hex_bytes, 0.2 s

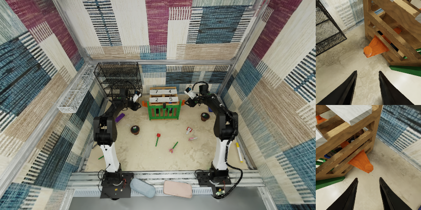R 231 763 663, -50 71 50, 70 -1 71, 47. L -185 769 634, 43 75 50, 78 -3 -63, 47. Camera 897, -2 77 64, 100 2 0

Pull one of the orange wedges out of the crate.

8047ED8068008008007FB80B7FA8607EC80781F803
